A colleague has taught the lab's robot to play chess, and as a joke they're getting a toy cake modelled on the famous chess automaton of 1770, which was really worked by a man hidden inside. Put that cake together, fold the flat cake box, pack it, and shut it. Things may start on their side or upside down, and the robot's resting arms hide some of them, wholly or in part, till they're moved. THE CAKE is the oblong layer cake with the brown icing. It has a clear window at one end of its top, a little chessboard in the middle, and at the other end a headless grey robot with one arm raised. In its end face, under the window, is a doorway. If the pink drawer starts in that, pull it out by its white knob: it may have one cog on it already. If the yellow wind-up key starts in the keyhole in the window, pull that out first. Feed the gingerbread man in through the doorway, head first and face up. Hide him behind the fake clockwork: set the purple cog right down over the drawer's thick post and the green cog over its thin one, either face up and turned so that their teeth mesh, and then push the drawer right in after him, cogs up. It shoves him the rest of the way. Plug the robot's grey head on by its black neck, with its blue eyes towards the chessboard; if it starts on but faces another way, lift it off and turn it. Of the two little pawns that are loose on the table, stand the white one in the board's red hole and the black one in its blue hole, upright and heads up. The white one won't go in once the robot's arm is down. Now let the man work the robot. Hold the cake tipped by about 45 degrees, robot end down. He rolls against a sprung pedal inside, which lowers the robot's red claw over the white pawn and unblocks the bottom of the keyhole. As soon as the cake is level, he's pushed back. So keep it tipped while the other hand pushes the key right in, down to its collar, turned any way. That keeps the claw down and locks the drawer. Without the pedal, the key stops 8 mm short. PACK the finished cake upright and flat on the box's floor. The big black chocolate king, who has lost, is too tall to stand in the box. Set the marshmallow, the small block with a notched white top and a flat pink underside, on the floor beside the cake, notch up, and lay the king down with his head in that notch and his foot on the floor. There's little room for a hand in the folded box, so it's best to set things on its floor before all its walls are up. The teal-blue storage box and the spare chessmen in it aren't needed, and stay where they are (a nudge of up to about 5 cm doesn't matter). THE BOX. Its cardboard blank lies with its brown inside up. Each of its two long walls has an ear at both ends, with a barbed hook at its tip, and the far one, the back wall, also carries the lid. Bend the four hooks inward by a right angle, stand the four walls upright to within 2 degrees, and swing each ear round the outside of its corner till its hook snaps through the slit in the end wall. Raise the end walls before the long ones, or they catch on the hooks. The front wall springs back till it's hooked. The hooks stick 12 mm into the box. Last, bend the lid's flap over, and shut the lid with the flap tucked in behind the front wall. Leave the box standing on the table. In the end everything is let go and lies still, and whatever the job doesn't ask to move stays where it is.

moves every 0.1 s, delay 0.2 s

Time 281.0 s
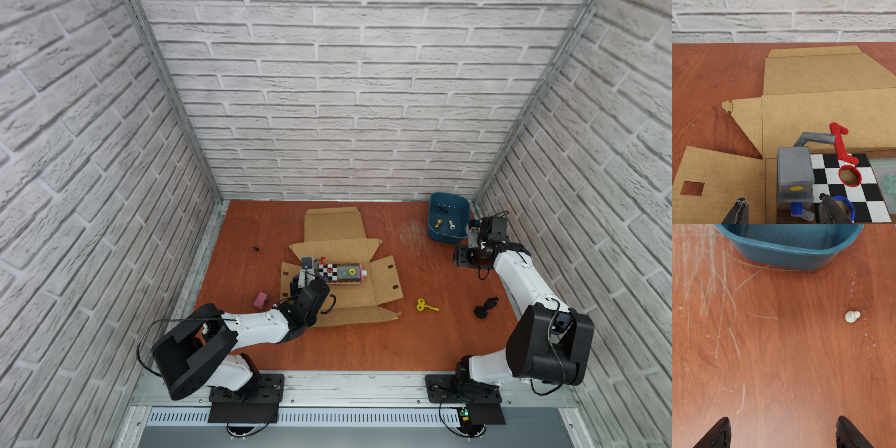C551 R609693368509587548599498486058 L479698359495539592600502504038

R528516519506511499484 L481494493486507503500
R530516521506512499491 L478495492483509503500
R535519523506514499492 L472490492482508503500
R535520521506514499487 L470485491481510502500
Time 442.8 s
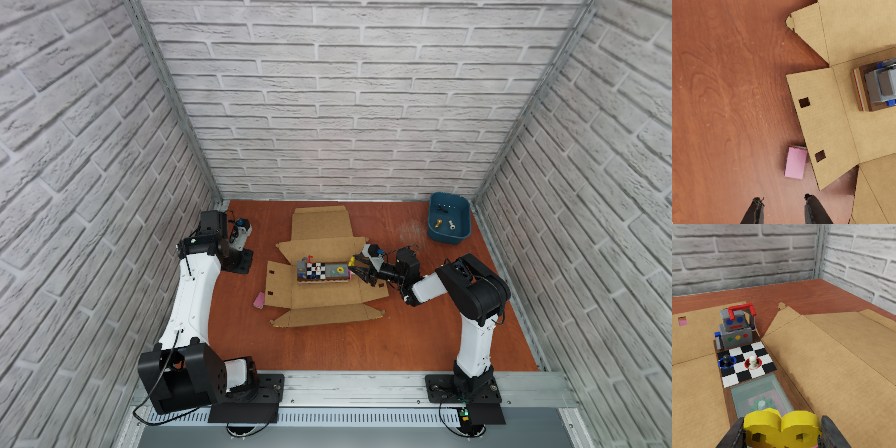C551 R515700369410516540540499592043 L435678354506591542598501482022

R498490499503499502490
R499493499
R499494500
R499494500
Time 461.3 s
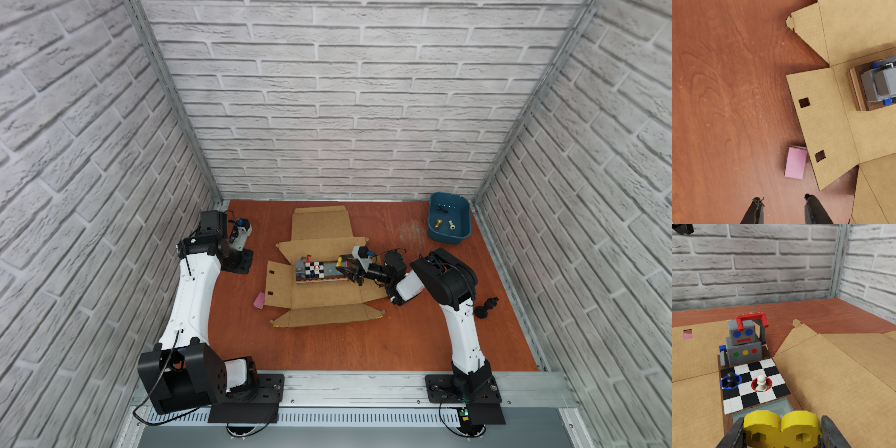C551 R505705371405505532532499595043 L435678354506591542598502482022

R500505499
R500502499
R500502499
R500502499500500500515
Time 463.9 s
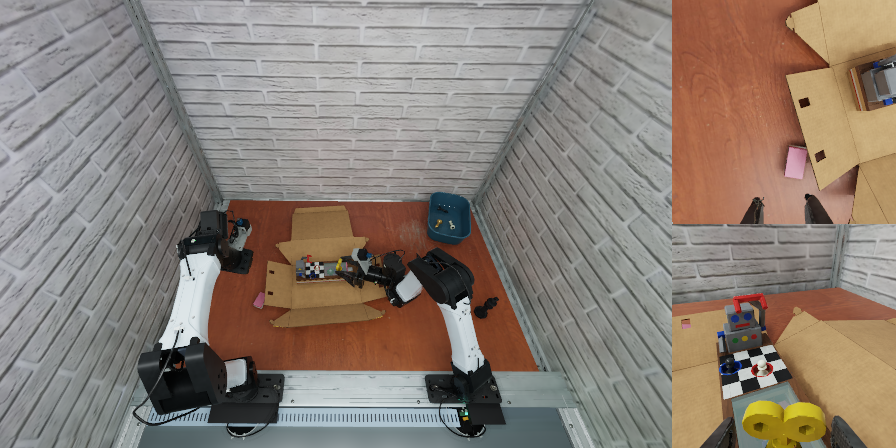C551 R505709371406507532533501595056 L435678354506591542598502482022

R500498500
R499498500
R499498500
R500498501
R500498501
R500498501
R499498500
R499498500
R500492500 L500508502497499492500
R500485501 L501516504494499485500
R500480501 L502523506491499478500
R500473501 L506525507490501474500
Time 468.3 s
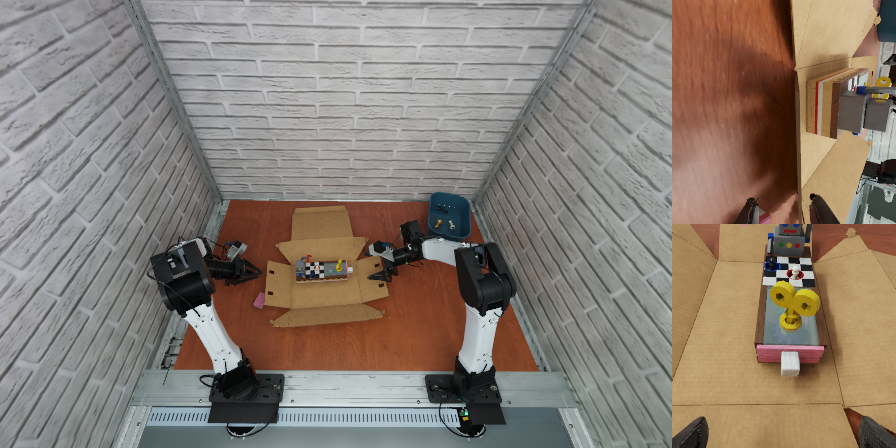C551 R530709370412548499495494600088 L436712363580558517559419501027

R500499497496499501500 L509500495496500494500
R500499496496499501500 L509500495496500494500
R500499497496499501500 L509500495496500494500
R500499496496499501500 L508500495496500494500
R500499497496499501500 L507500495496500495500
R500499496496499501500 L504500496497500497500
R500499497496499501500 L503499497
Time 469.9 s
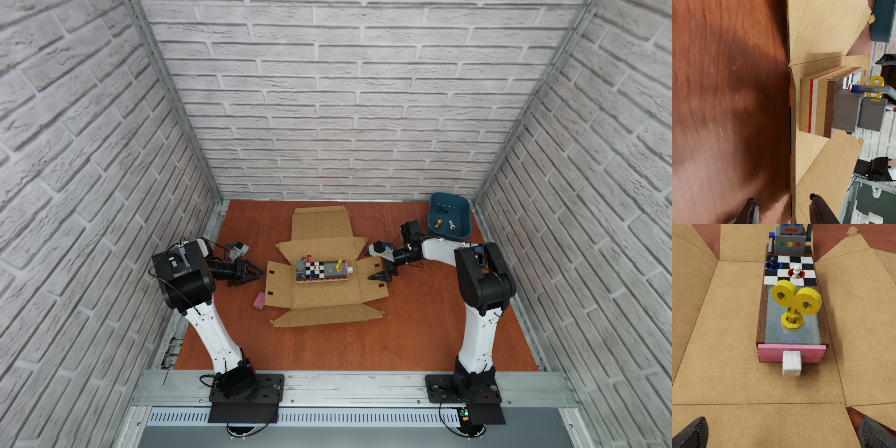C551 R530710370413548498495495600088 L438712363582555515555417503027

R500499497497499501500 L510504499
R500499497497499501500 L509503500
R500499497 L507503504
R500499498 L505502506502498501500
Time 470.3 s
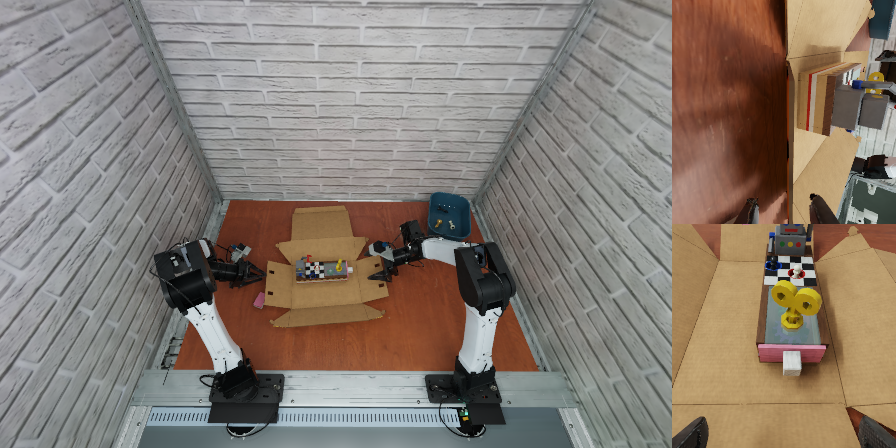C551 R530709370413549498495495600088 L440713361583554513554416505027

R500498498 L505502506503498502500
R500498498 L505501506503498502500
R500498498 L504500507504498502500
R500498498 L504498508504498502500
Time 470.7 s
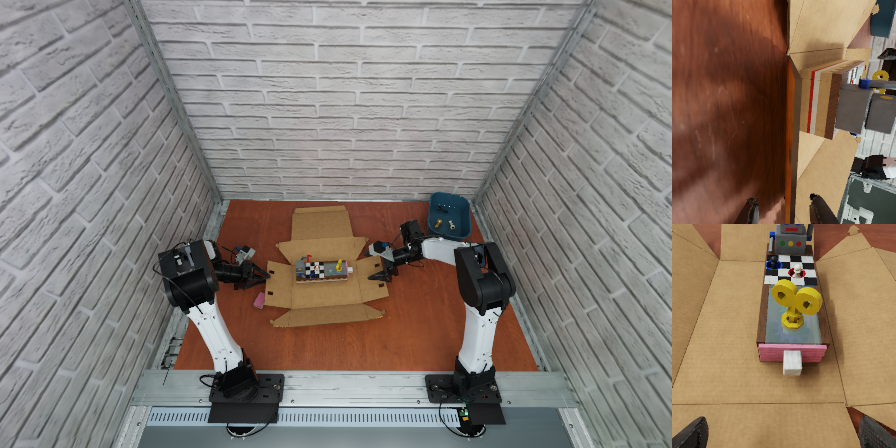C551 R530710370413549498495495600088 L443715361584553512553415507027

R500498498 L502496508505499502500
R500498498 L500494509505499503491
R499499497 L498493508505499503491
R499499498 L497493507505499503491
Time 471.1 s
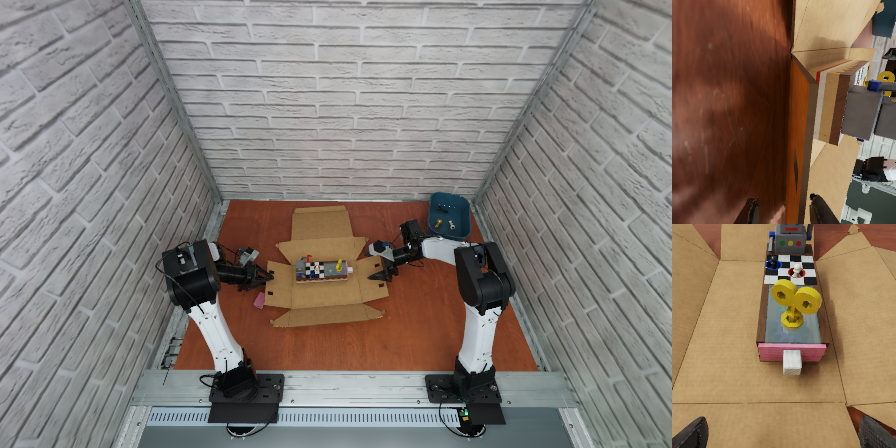C551 R530709370413549497495496600088 L446717361584553512552415507026

R499499498 L497492507505499502495
R499499498 L497492506505499502500
R499499498 L497492506505499502500
R499499498 L497492506504499502500
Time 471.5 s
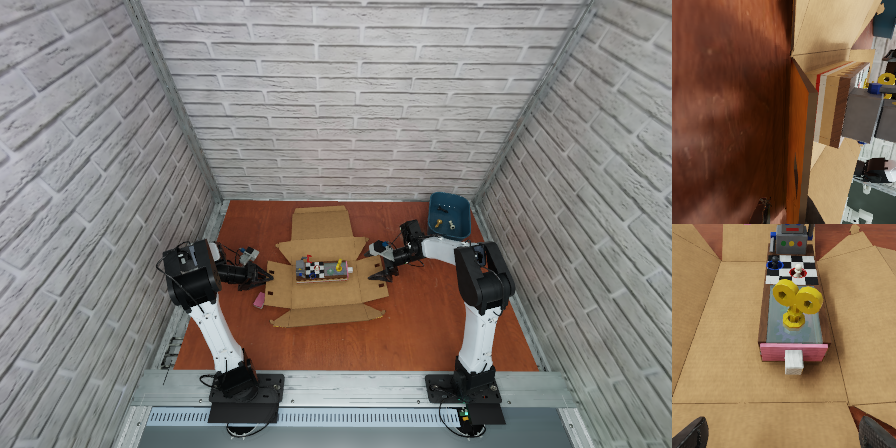C551 R530709369413549497495497600088 L446717361584553512553415507015

R499499498 L497493506504499503500
L497493506504499503493
L497492506505499503493
L496493506505499503491
L496494505505499503495
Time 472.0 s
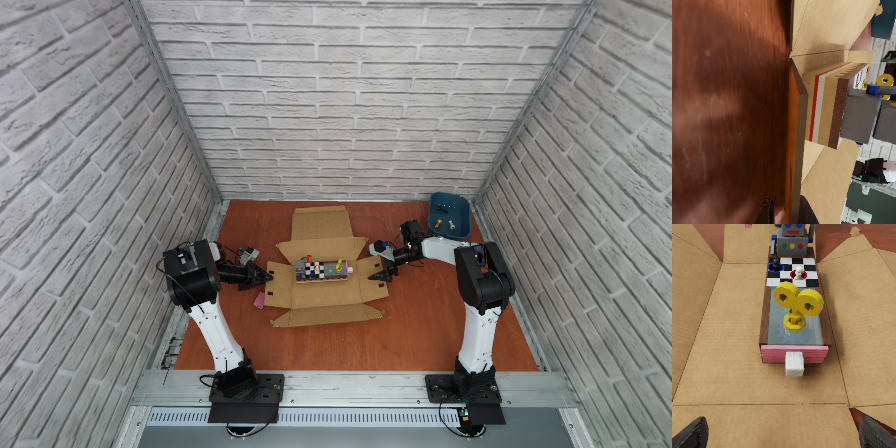C551 R530709369412548496494497600088 L446717361584553512552415508008

L495494505504499504500
L495495505503499504500
L494495505502499504500
L494495505502499504498
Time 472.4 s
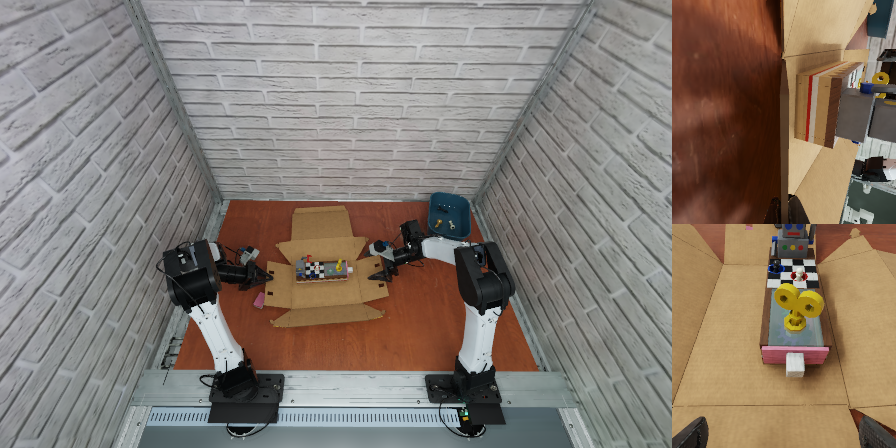C551 R530709369412548496494497600088 L446716361585552513551414505003

L495495505502499504498
L494495505502498504498
L494495505502498504498
L495495505502499504498
L494495505502499504498
L494495505502498504498
L495495505502498504498
L494495505502499504498
L494495505502498504498
L494495505502498504498
L494496505502499504498
L494495505502499504498
L494495505502498504498
L494495505502498504498
L494496505502498504498
L494496505502499504498
L494496505502499504498
L494496505502498504498
L494496505502498504498
L494496505502499504498
L499496505502499504498
L503495504502499504498
L507495503502499504498
L511496503502499504498
L513496503502499504498
L514496503502500504498
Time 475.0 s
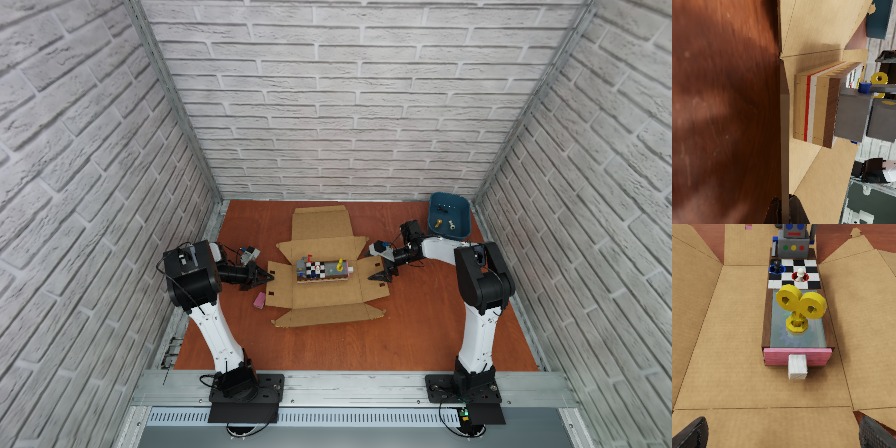C551 R530709369412548496494498600088 L448716361585552514551414505003

L514496502502500504498
L513496502502500504498
L512496502502500503498
L511496502502500503498
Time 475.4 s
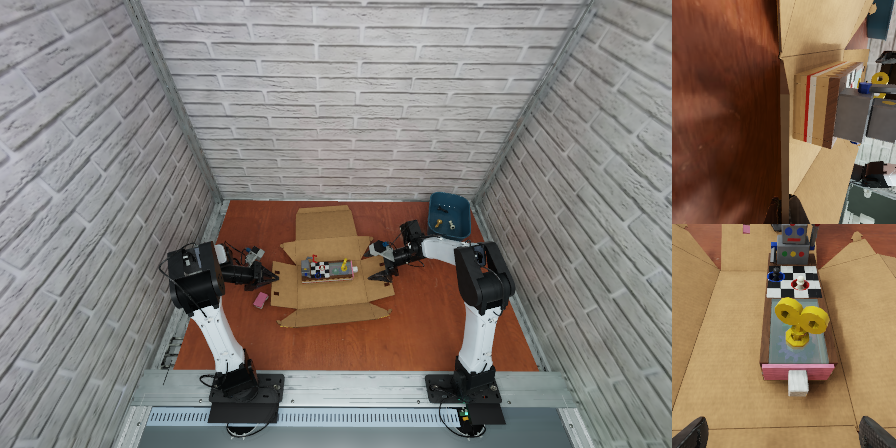C551 R530709369412548496494498600088 L452716361584552514552415506003

L510496502502500503498
L510496501502500503498
L510496501502500503498
L510496501502500503498
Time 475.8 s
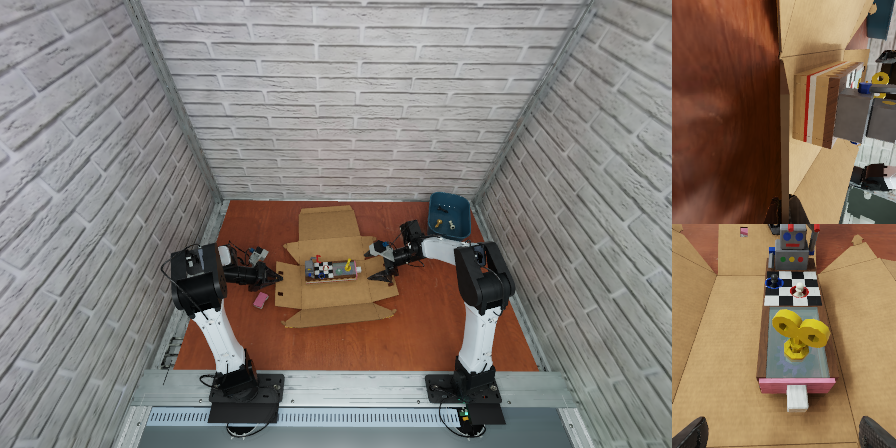C551 R530709369412548496494498600088 L455716361584552515552415506003

L507496502502501503498
L505496502502501503498
L502496502502500503498
L502496502502500503498
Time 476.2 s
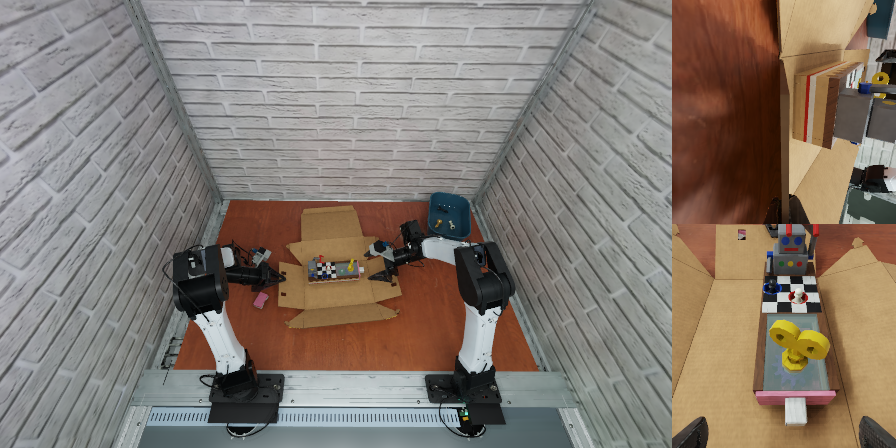C551 R530709369412548496494498600088 L458716360584552515552415506003

L502496502502501503498
L501496502502501503498
L501496502502501503498
L501496502502501503498
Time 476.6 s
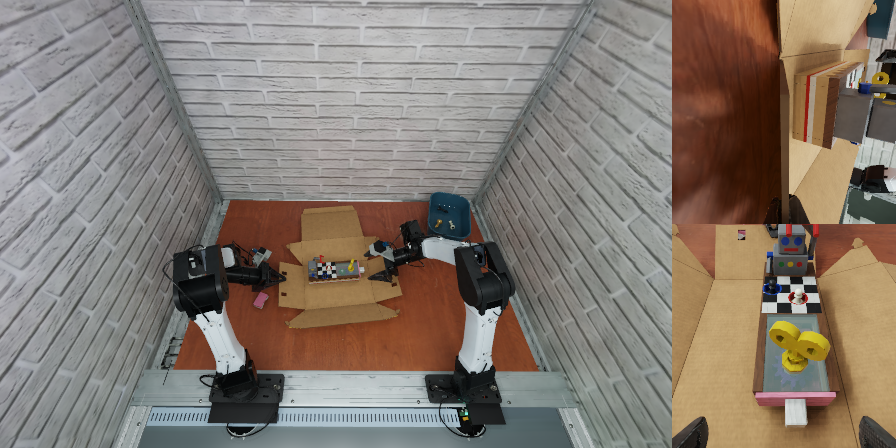C551 R530709369412548496494498600088 L458716360584552515552415506003

L501496502502501503498
L501496502502501503498
L501496502502501503498
L501496502502501503498
L501496502502500503498
L501496502502500503498
L500497502
L499498502
L499498502
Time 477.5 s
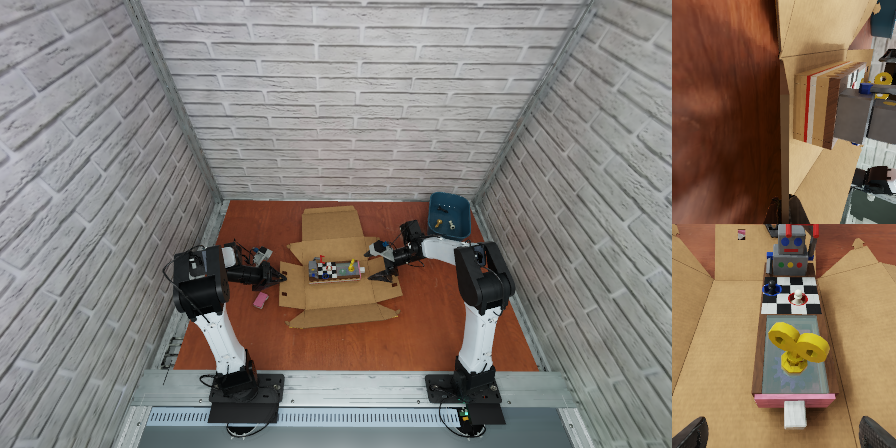C551 R530709369412548496494498600088 L458715360583554514554416506003

L499498502
L499498502
L499498502
L499498502
L499498502
L499498502
L499498502
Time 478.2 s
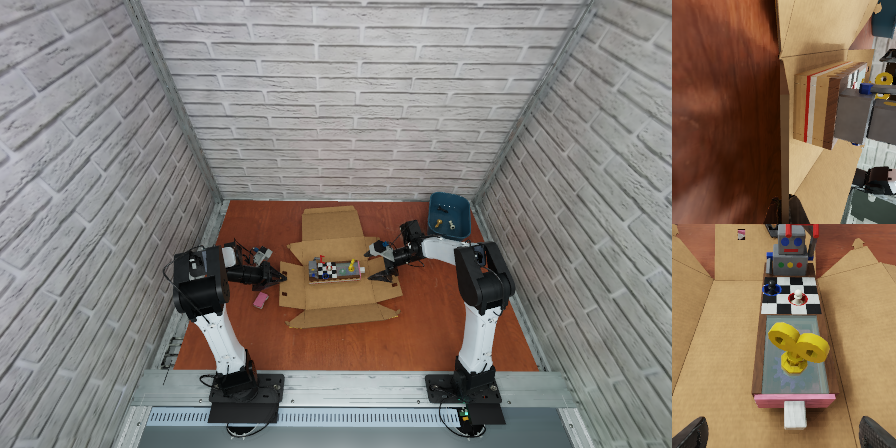C551 R530709369412548496494498600088 L458715360583555514554416506003

L499498502
L499498502502500500522
L499498502502500500522
L499499502502500500515
L498501501
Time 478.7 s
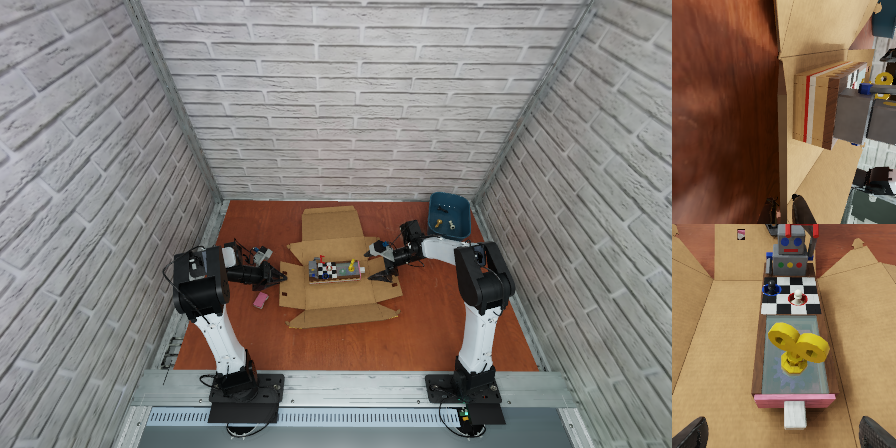C551 R530709369412548496494498600088 L458715360582555515555416505016

L498502501
L499502500
hold
L499501500
L499502500
hold
L499501500
L499502499
L499501500
L499501500
L499501500
L499502500
L499501499
L499501499
L499502500
hold
L499501500
L499501500
hold
L499501500
L499501499
L499501500
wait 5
R499501502 L492497498
R498503503 L485492496
R497504504 L480485496
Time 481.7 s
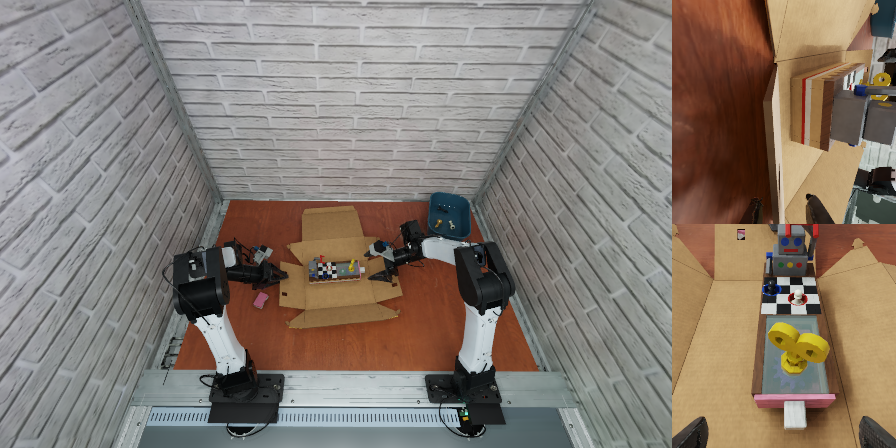C551 R530709369412548496494498600088 L458714361582555515555417503023

R496505505501499501500 L479481496
R496504507 L486472495
R495503509 L492464493497502500500
R494501510503499501500 L500458495499503501500
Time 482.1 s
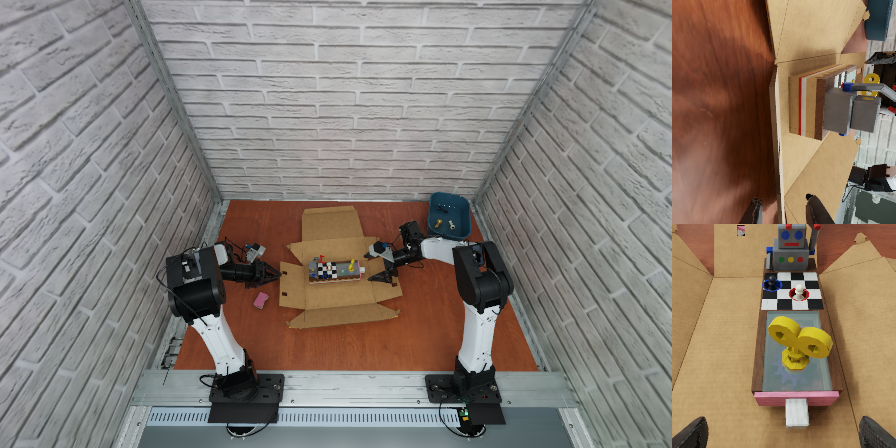C551 R530711369412548495494499600088 L453710361582554517554416503023

R493500511503498501500 L505455496500504502500
R493498509503498501500 L517461499503507505500
R494497506502498501500 L527467501504510507500
R495497502 L530476502504510507500
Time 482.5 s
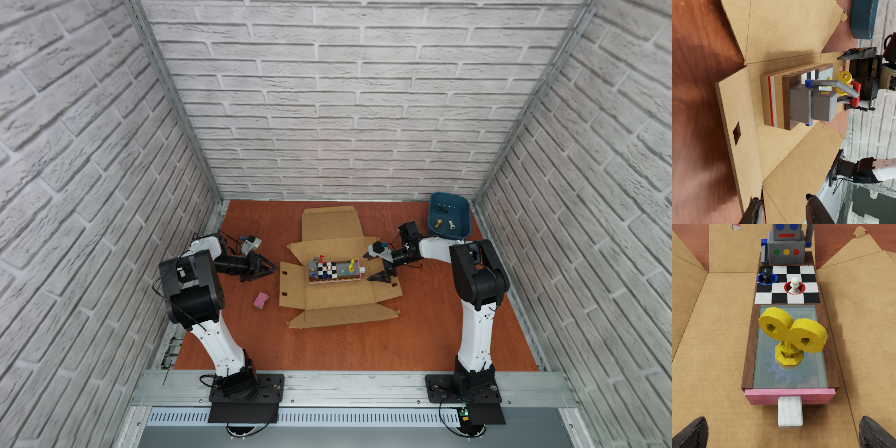C551 R529713371412548495494499600088 L452699361583554516555416500023

R495497502 L529477504504509509500
R495497502 L528478507505508510500
R495497502 L529475510507509511500
R495497502 L521481508506506509500
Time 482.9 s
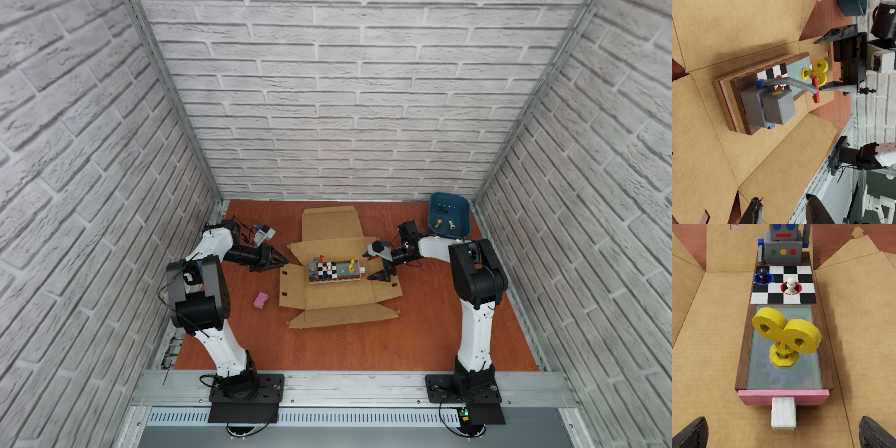C551 R529713371412548495494499600088 L463690362582557510558419487023

R495497502 L518482508505505509506
R496497501 L516485507505504509506
R497498500 L516483509506504509500
R499499499 L516485507505504508500
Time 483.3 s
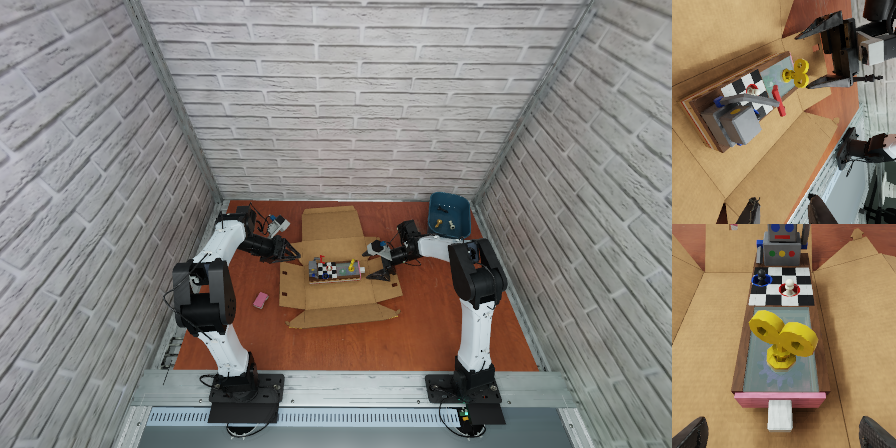C551 R529713372412548495493498600088 L472684364579561506561424475027

L509490506503502507500
L506492506503501506500
L505494505502501506500
L505494505502501505500
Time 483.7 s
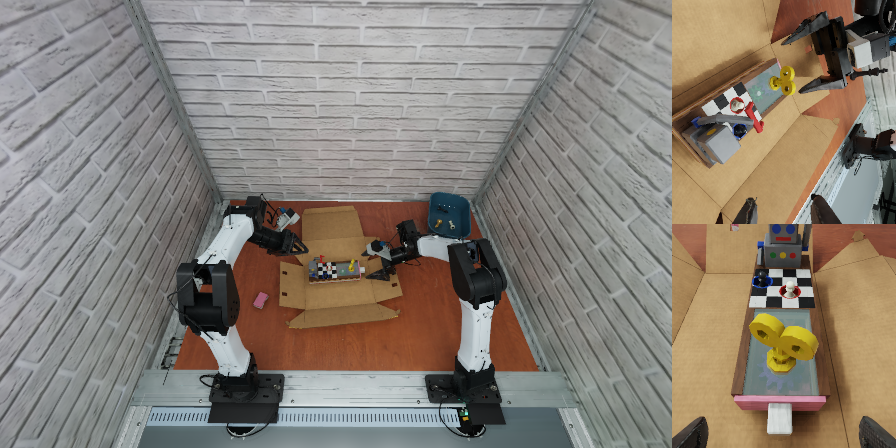C551 R528713372412548495493498600088 L477680366576564505562429467028

L505494506502501505500
L505496506502501505500
L505498506502501505500
L505499506501501505500
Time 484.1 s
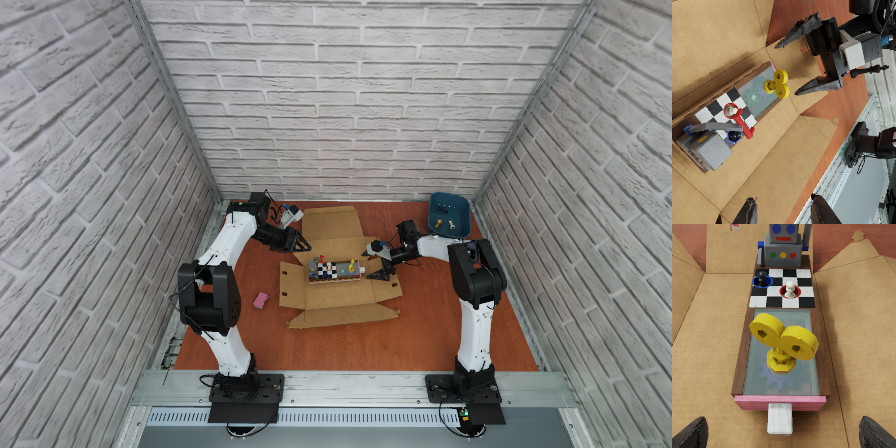C551 R528713372412548495493498600088 L480677366575566504563431464028

L503501506500500505500
L500502506500499504500
L498505506499498504500
L498506506499498504500
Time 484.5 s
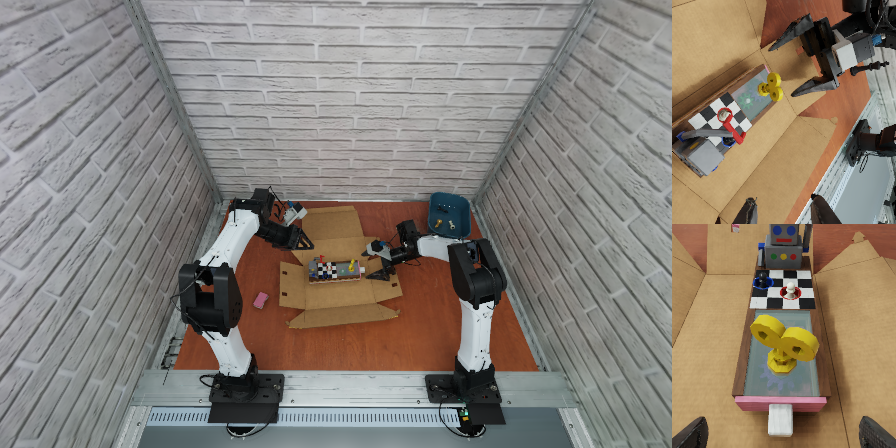C551 R528713372412547494492498600088 L482675366574567504563433460028

L498506506499498504500
L498506505499499504500
L498506505499499503500
L499505505499499503500
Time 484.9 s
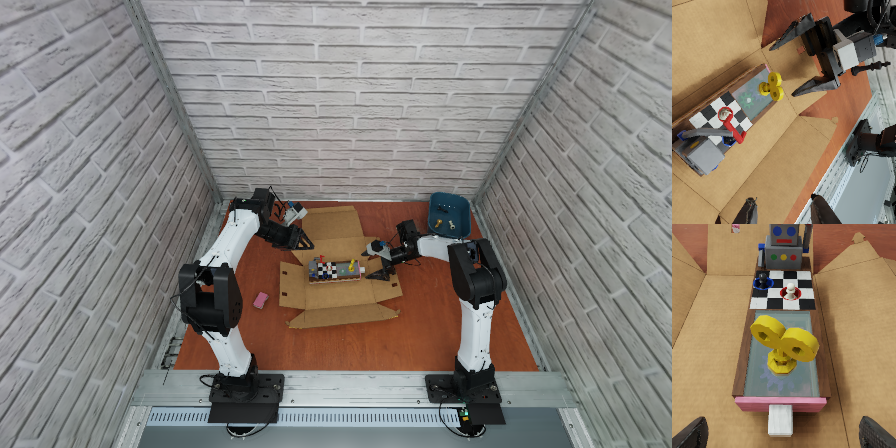C551 R528712372412547494492498600088 L482675366574567504563433461028

L499505506499499503500
L499505506499499503500
L499505506499499503500
L499505506500499503500
L499505506500499503500
L499505506500499503500
L499505506499499503500
L499505506499499503500
L499505506500499503500
L499505506500499503500
L499505505500499503500
L499505505499499503500
L499505505500499503500
L499505505500499503500
L499505505499499503500
L499505505500499503500
L499505505500499503500
L499505505499499503500
R494507499 L499505505500499503500
R488514499 L499505505500499503500
R484518498 L499505505500499503500
R485519498 L499505505499499503500
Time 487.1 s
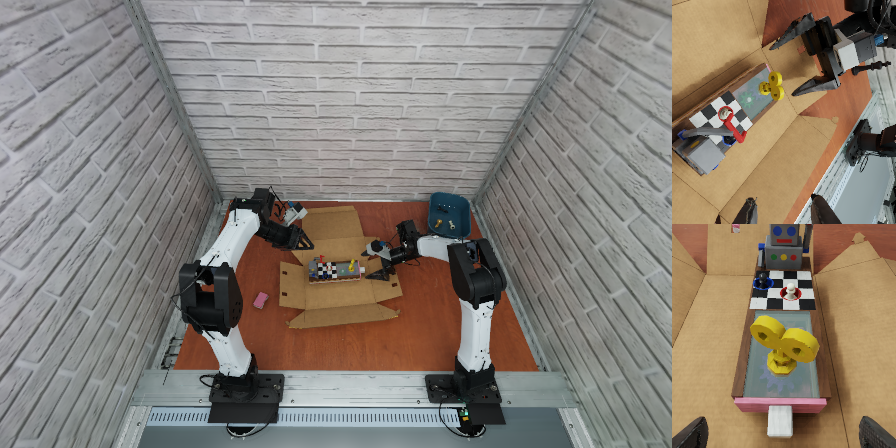C551 R527713372412547494492497600088 L482675366574567504563433461029

R490515498 L499505505500499503500
R492512500 L499504505
R493511501 L499504505
R494511501 L499504505
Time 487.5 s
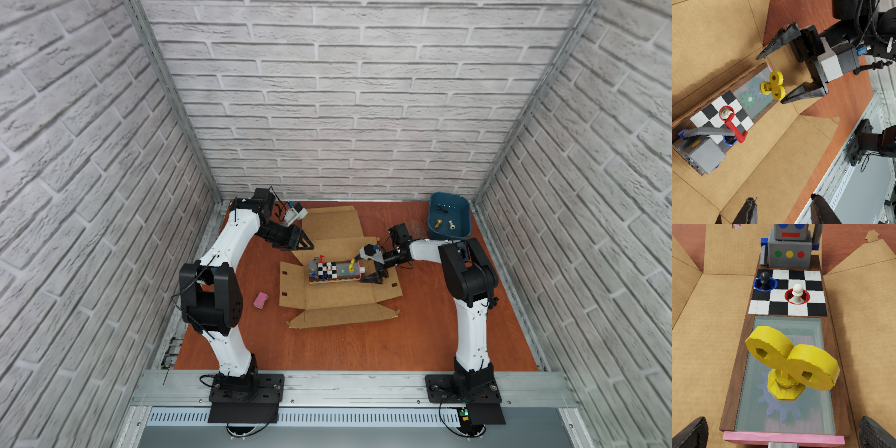C551 R522717371412546493490497599088 L482676366573568504564433461029

R494512500499502498500 L499504505
R495512499499502498500 L499503505
R494512499499502498500 L499504505
R495510500499503498500 L499503505
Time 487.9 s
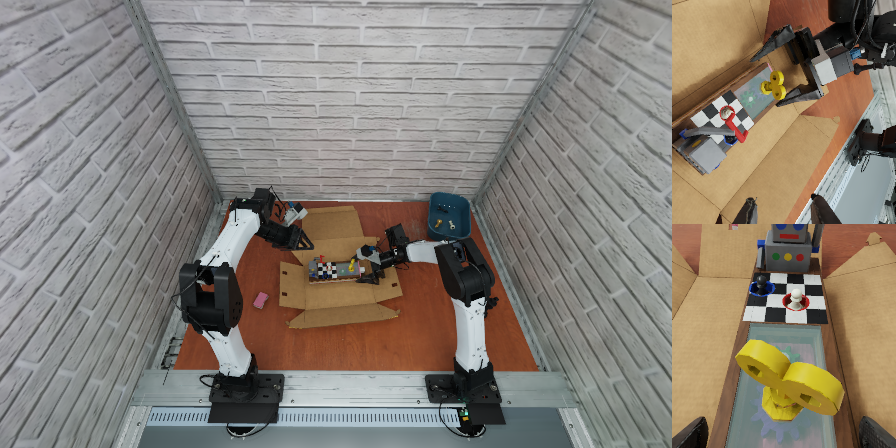C551 R519718371411545492490497599088 L482676366573568504564434461029

R498509500499503497500 L499502505
R501508500499503497500 L500502505
R503508500499503497500 L500502505
R503508500499502497500 L500501505
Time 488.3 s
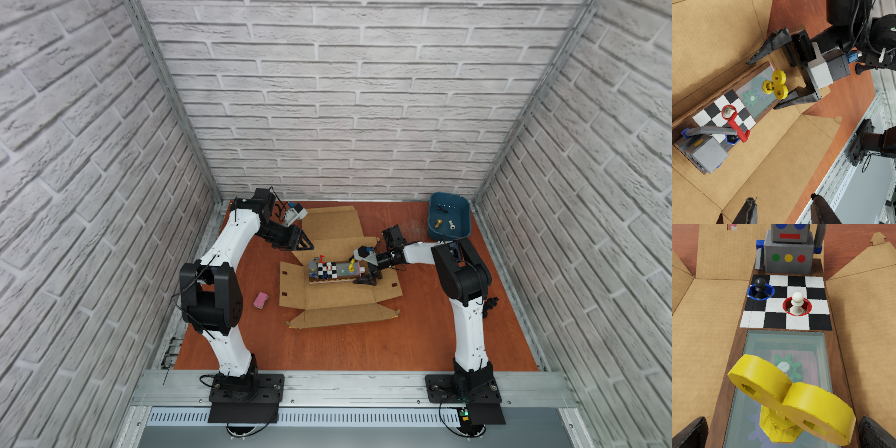C551 R517719371411545492490497599088 L482676366573569504564434462029

R503508500499502498500 L500501505
R503508500499502498500 L499501505
R503507500500502498500 L500501505
R503506500500502498500 L500501504
R503506500500502498500 L499502504
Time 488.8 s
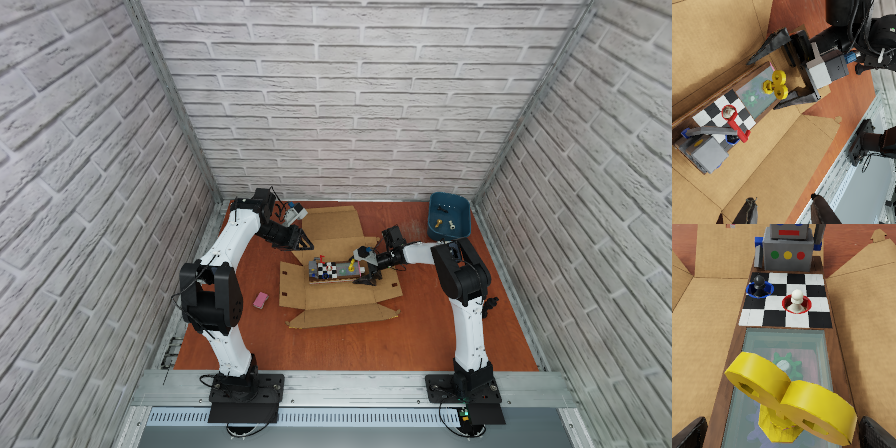C551 R517720371411545492490498599088 L482676366573569504564434462029

R503506500500502498500 L499502504
R503506500500502498500 L499502504
R503506500500502498500 L500502504
R503505500499502498500 L499502504
R502503501 L500501504
R501501501 L500501504
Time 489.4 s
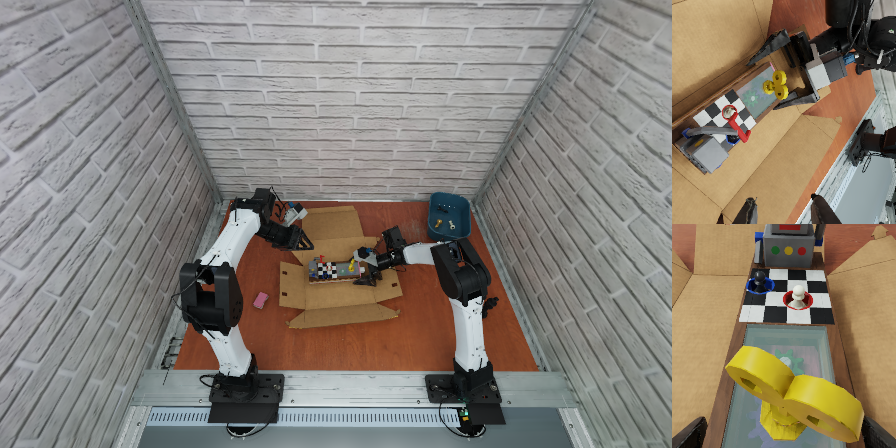C551 R518721370411546493491498600088 L482676366572569504565434462029

L500501504
L500501504
L500501504
L500500503
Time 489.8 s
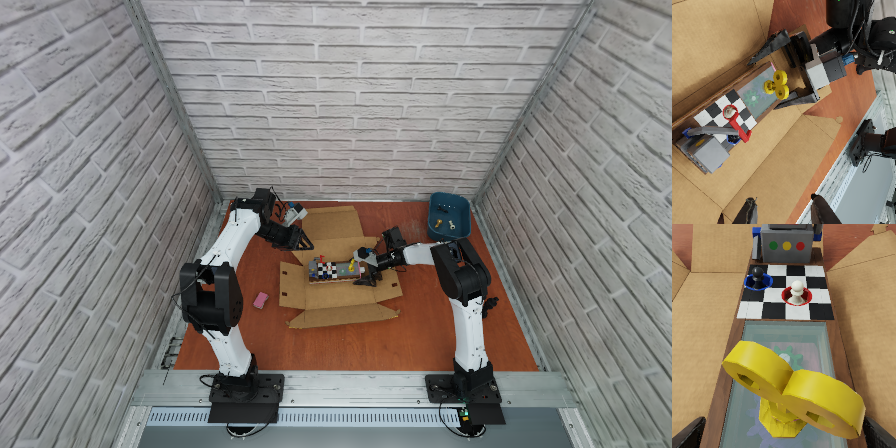C551 R518721370412547493491498600088 L482676367572569504565434462029

L500500502
hold
R500500501501500500495
R500500501501500500495
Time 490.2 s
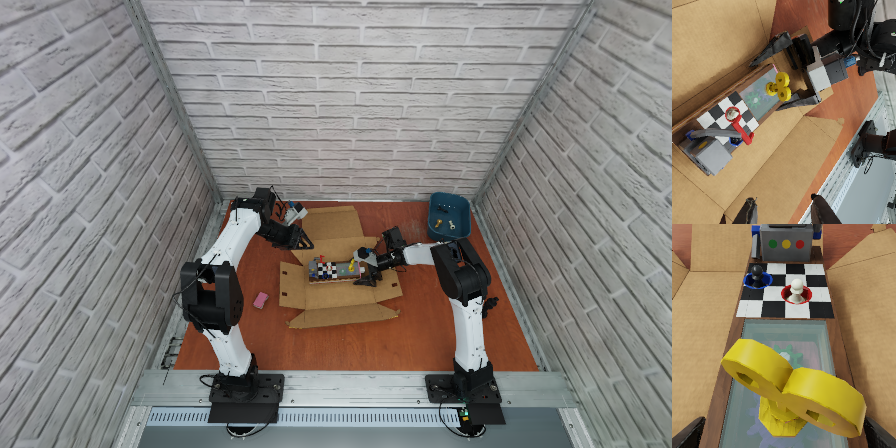C551 R518721370412547493492498600088 L481677367572569504565435462029

R500500500501500500494
R500499500500500500494
R500499500500500500494
R500498501500500500494
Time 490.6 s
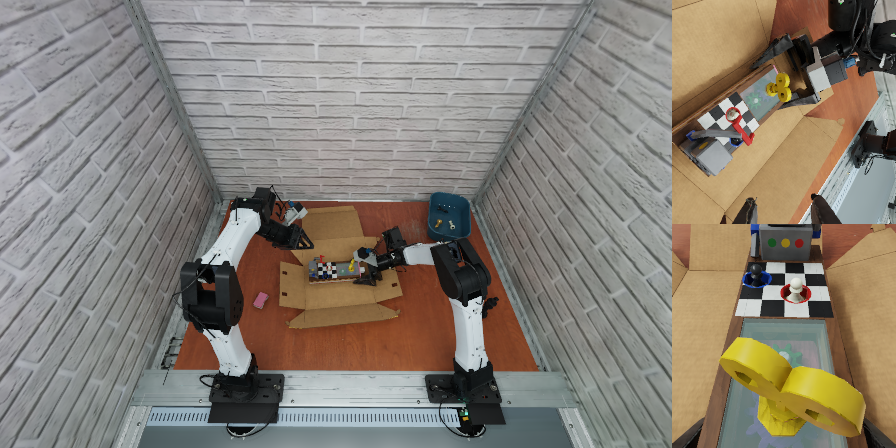C551 R518721371412547494492498600082 L481676367572569504565435462029

R500499501500500500494
R500499500500500500494
R500498501500500500494
R500499500500500500494
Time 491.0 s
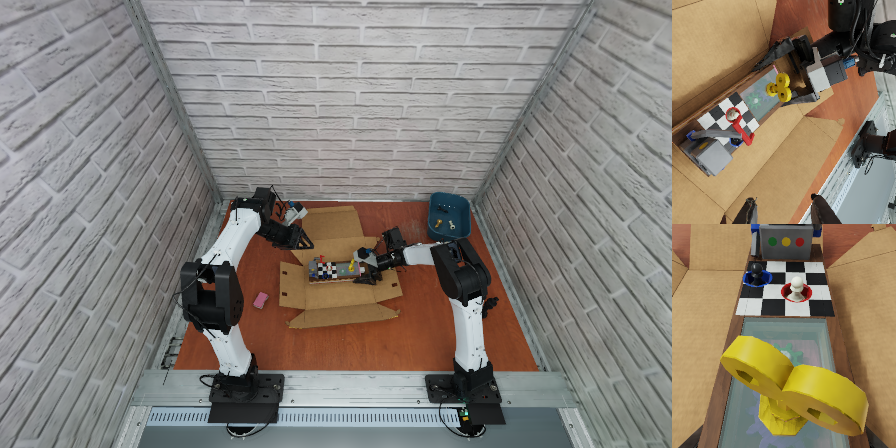C551 R518722370412547494492498600072 L482676367572569504565435462029

R500499500500500500494
R500498499500500500494
R500498499500500500495
R500498500500500500495
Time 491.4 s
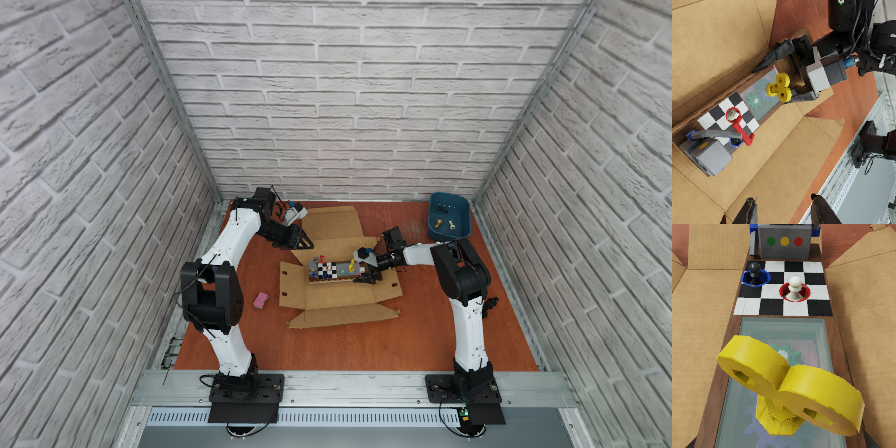C551 R518722371412547494492498600068 L482676367572569504565435462029

R500498500500500500507
hold
hold
hold
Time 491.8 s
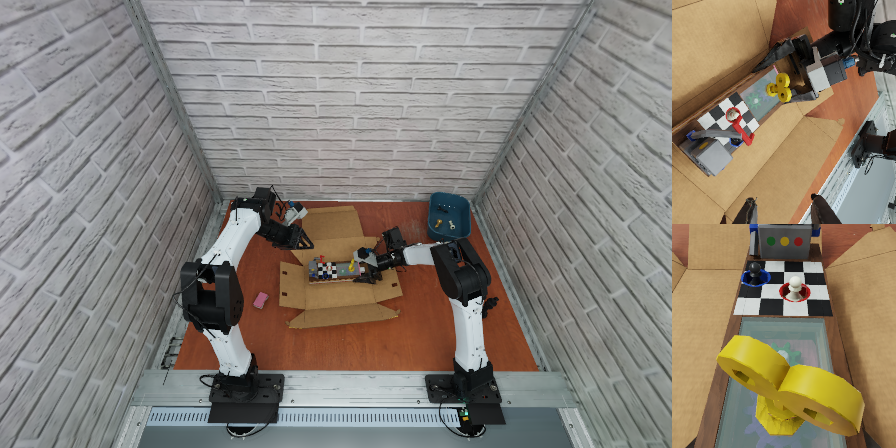C551 R518722371412547494492498600068 L482676367572569504565435462029

R498487499
R495476499
R492466498
R489456498
R484448498501499500500
R479442499502498502500
R474437499503497505500
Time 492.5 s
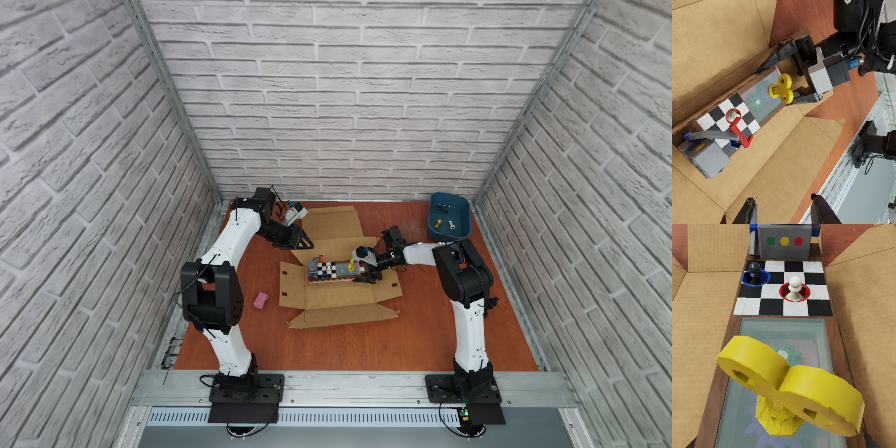C551 R517719370414551495494501600068 L482677367572569504565435462029

R471434500505497507500
R469431501506497508500
R467430502506497509500
R465430502507497509500
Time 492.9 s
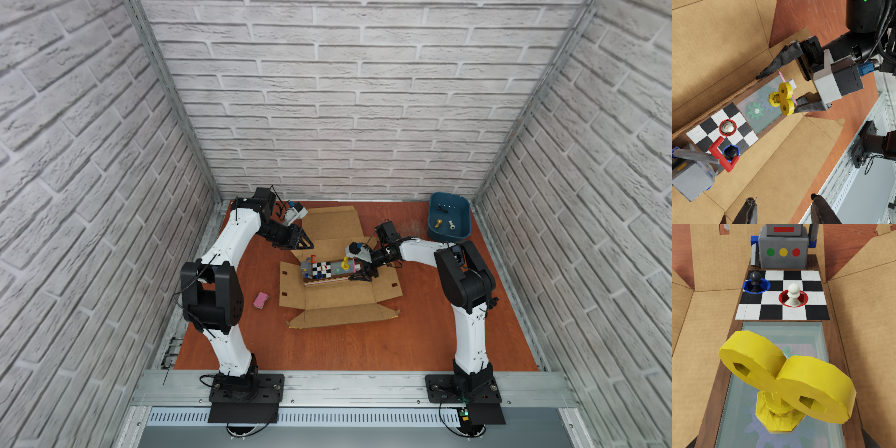C551 R513713368417556493495505600068 L482677367572569504565435462029

R464431502507497510500
R462431501508497511500
R469435503509496512500
R468435502509496512500
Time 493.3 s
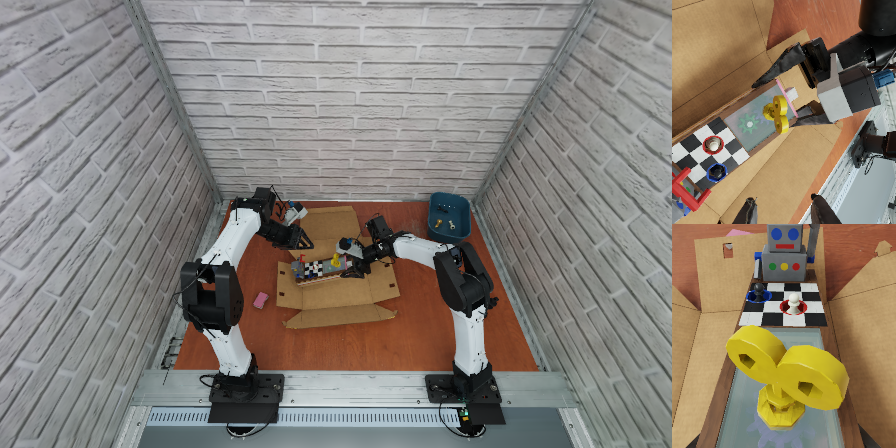C551 R505706368419559492496507600068 L482677367572569504565435462029

R475441502508497511500
R479444503509497512500
R483447504509496513500
R485449504509496513500
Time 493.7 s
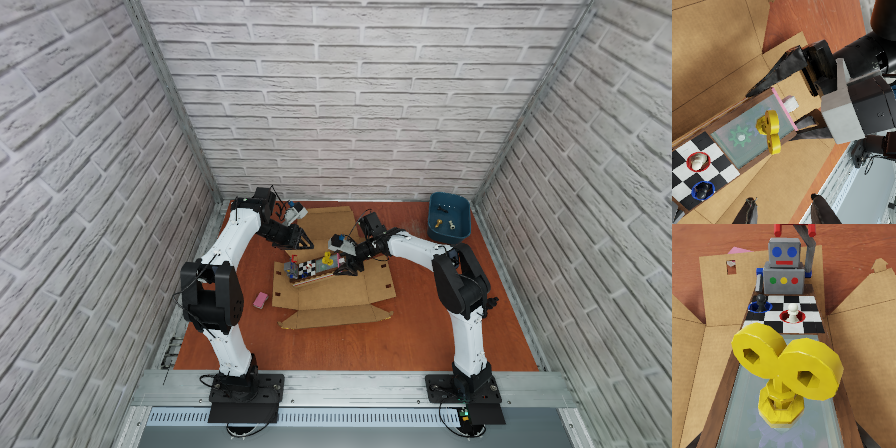C551 R500703367420559493496507600068 L482677367572569504565435462029

R486449504510496513500
R486449504510495513500
R486449504510495513500
R486449504510495513500
R486449504510495513500
R485449504510495513500
